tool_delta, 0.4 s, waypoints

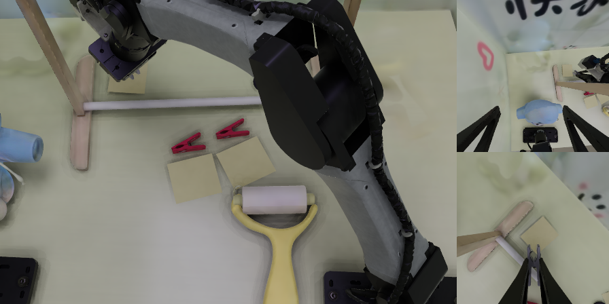R -179 616 454, -32 90 29, 67 0 74, 16. L -420 381 394, 2 87 49, 100 1 -5, 93. Camera 703, -1 90 43, 100 1 0

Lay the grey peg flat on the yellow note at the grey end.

R521518541486500527493 L500500500
